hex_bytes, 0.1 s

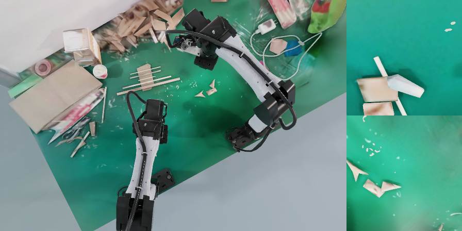R 108 1034 294, 0 100 -1, 35 0 94, 40. L -74 1154 44, -1 100 -3, 100 1 -2, 29. Camera 1225, 0 99 10, 100 0 0

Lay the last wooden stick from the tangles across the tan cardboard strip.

8008008008008008008FC7707EF8017F77EC767AD4
